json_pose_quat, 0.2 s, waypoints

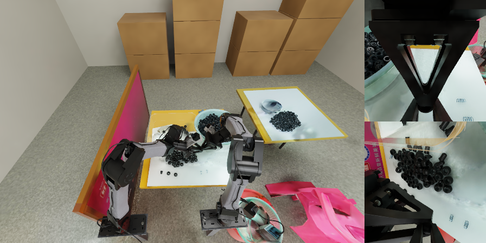R 315 -173 126, -1 63 -77, 0 -77 -63, 11. L 313 -155 114, 1 -91 -41, -100 -1 1, 18. Camera -130 -35 831, 67 -4 -74, -6 -100 0
{"right": {"position": [0.315, -0.173, 0.126], "rotation": [0.336, -0.942, -0.001, 0.006], "gripper": 0.011}, "left": {"position": [0.313, -0.155, 0.114], "rotation": [0.385, 0.599, -0.588, 0.384], "gripper": 0.018}}

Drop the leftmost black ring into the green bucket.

{"right": {"gripper": 0.006}, "left": {"gripper": 0.000}}
